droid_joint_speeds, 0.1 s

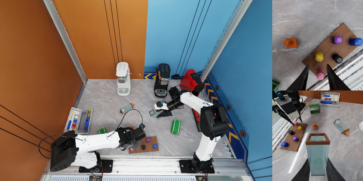R joints 16 108 78 -58 -52 -88, 299 -84 120, -19 77 -61, 97 25 1, 36. L joints -67 76 43 -37 -10 -26, 135 69 59, 28 -22 -93, -63 -78 -1, 44. Camera -123 59 877, 64 1 -76, 1 -100 0

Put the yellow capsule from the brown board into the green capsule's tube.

[0.00, 0.00, 0.00, 0.00, 0.00, 0.00, 1.00, 0.00, 0.00, 0.00, -0.02, -0.02, 0.00, 0.53]
